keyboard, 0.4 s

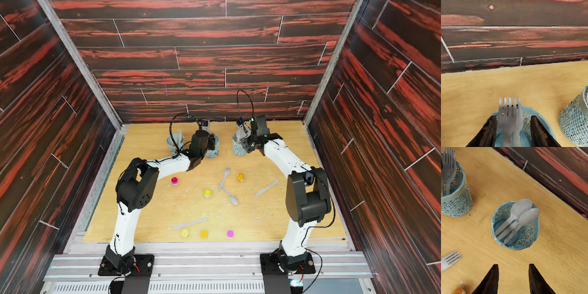R 118 713 600, -19 73 65, 81 -26 53, 33. L -67 743 663, 21 36 91, 98 -7 -20, 36. Camera 881, -1 78 62, 100 1 0

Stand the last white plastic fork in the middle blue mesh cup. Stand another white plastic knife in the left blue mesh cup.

R> d11 f13 s35 k4 q14 l7 z3 L> a1 r9 s4 x1
